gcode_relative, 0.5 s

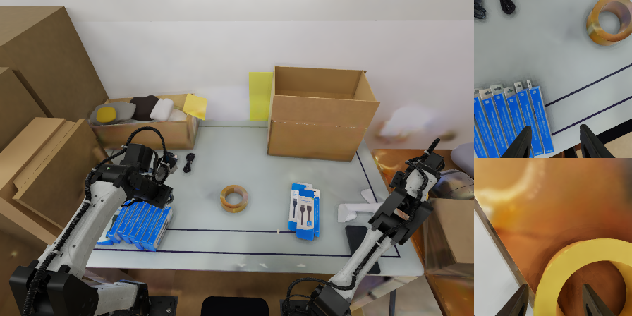R 455 -690 27, 43 -27 -86, -55 -84 -1, 53. L 283 211 196, 37 -18 -91, -43 -90 0, 46. Camera -128 -42 850, 66 3 -75, 3 -100 -1

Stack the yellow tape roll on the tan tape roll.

T1 G91 G1 X-0.9 Y-1.2 Z-0.4 A0.0 B0.4 C-0.1 S0.0
T2 G91 G1 X0.0 Y0.0 Z0.0 A0.0 B0.0 C0.0 S46.4
